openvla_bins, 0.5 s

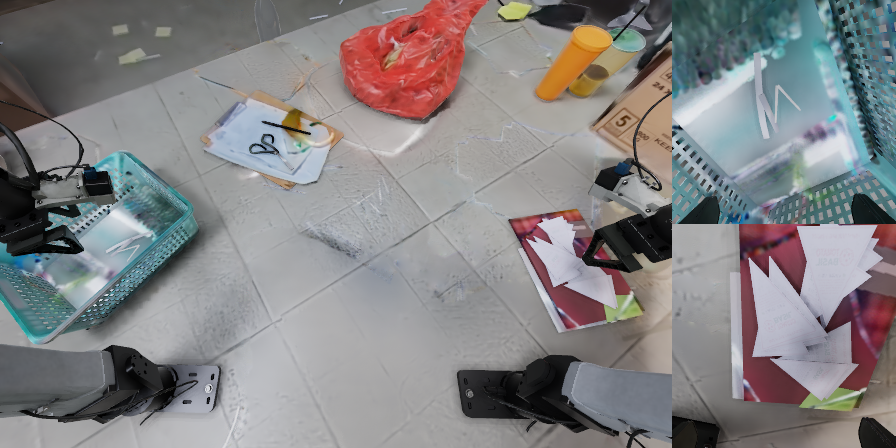R 460 45 453, 0 44 90, 95 -27 14, 92. L -453 11 471, 2 47 88, 46 78 -43, 77. Camera 558, 0 -43 -90

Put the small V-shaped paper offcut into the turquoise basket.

128 128 128 128 128 128 255 127 126 127 129 126 129 255
